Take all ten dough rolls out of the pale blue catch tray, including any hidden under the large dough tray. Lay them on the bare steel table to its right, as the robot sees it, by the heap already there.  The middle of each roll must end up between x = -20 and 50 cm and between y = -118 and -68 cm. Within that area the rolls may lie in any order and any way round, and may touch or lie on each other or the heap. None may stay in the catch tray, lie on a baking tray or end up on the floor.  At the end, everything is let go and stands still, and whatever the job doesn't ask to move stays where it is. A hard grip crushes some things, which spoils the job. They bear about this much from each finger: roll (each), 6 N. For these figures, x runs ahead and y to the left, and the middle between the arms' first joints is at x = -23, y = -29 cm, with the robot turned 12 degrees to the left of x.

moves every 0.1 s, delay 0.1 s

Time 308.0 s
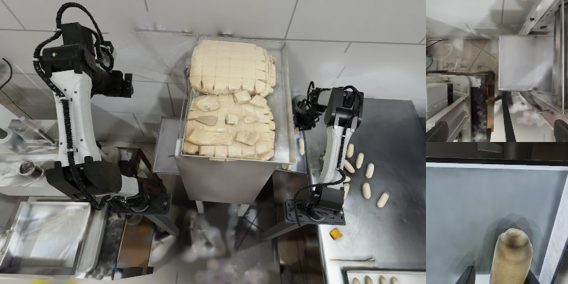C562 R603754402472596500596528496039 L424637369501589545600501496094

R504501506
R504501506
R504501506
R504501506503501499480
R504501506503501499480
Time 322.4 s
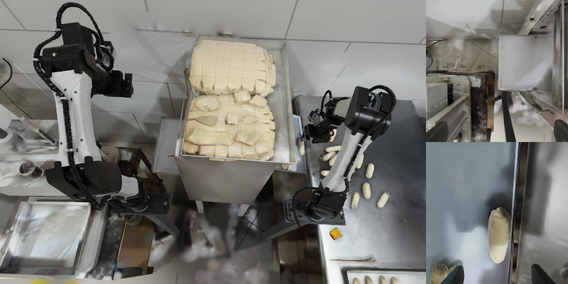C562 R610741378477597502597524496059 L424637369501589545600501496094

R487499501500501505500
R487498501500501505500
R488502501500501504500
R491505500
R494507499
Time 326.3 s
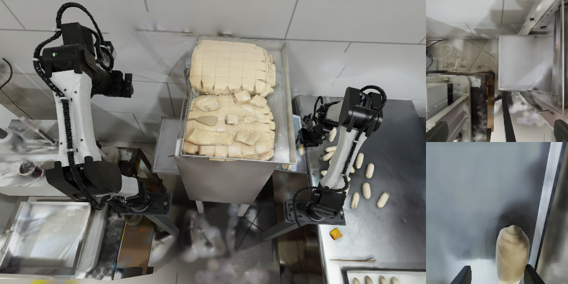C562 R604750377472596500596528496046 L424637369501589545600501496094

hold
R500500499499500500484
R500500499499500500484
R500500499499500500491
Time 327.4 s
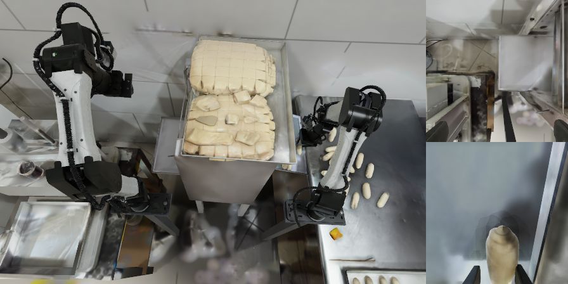C562 R604750377472596500596528495030 L424637369501589545600501496094

hold
hold
R501500503501500499510
R502501505502500499510
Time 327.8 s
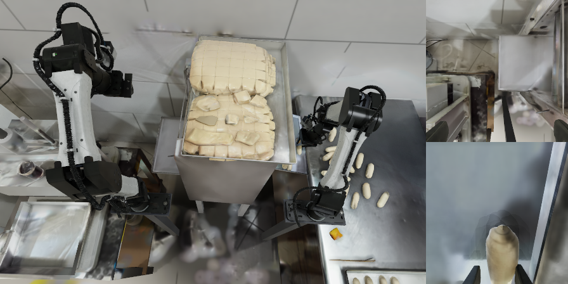C562 R604750377472596499596528495032 L424637369501589545600501496094

R501505505502500499506
R500508504
R500510504
R500510506503500499500
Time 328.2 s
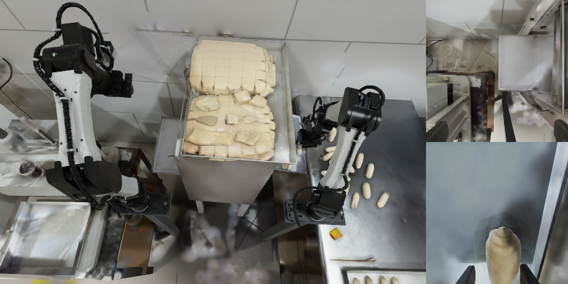C562 R603752376471596498596529495039 L424637369501589545600501496094

R501508509504500498500
R502507511505500498500
R502504510505500498500
R503502508504500499500
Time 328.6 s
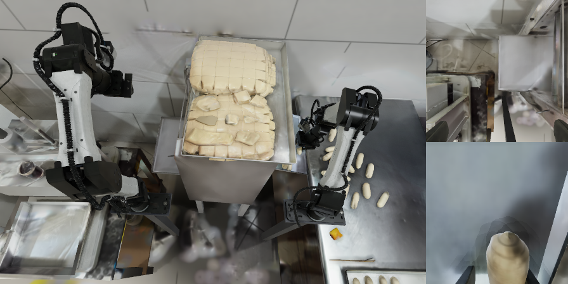C562 R602754375471596496596529495039 L424637369501589545600501496094

R503502508504500499500
R503502508504500499500
R503502508504500499481
R503502508504500499481
R503502508504500499490
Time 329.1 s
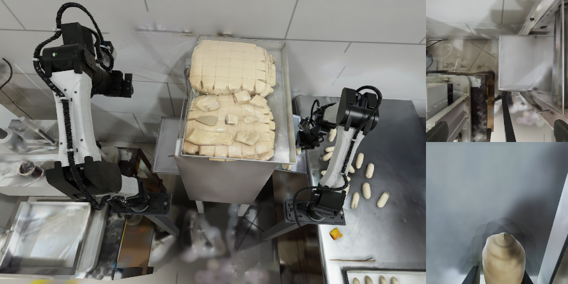C562 R602754375471596496596529495026 L424637369501589545600501496094

R503501507504500499500
R503501507504500499500
R502501506503500499500
R502501506503500499500
R502501506503500499500
R503497506503500499500
R504493506503500499500
R507484505503500499500
R510474505
R511466505503500499500
R512458506503499499500
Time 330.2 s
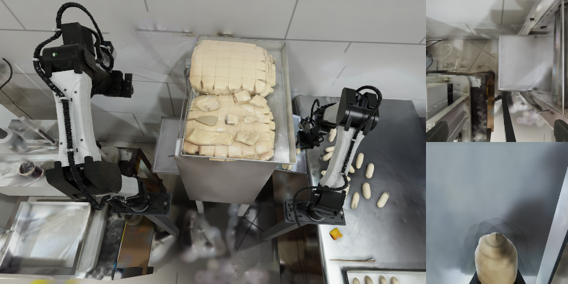C562 R602753376471596497596529495021 L424637369501589545600501496094

R510463502
R507472496
R504481493
R503483492
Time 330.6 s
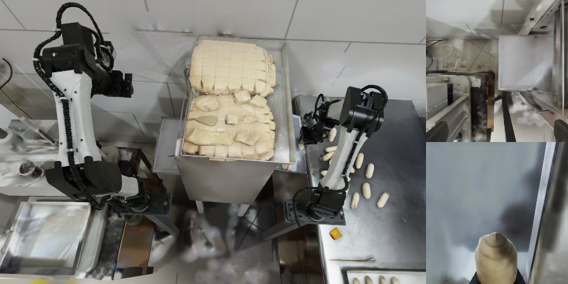C562 R605748379472596501596528496021 L424637369501589545600501496094

R503483494
R503484495
R502488496
R501495496
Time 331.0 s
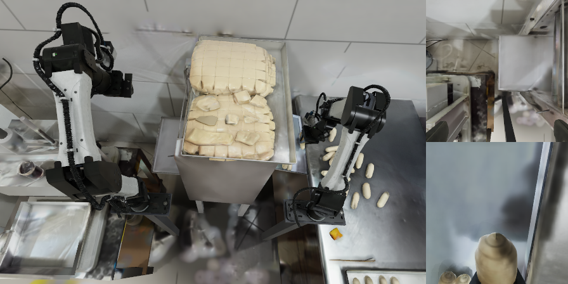C562 R605744378472596500596528497021 L424637369501589545600501496094

R500500496
R499502497
R500502499
R500502500
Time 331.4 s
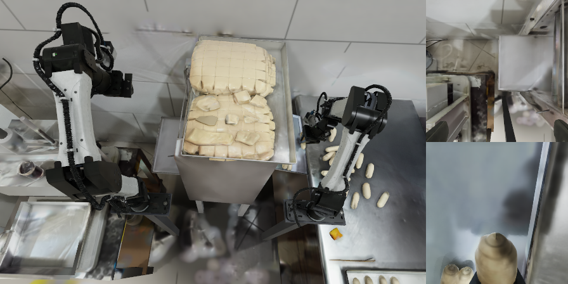C562 R605743377472596499596528497021 L424637369501589545600501496094

R500502500
R500502500
R500502500
R500502500
R500502500
R500502500
R500502500
R500502500
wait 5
R506500492500501500500
R513499485500502499500
R522496475500503499500
R530491472501503497500
R534485475504503496500
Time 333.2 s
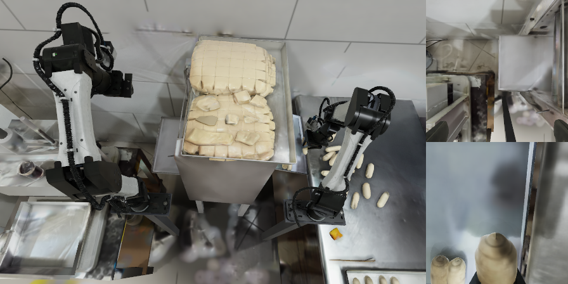C562 R608745369471596495595529491021 L424637369501589545600501496094

R535484478505502495500
R534485478505502494500
R533488475504501494500
R525490482503500495500
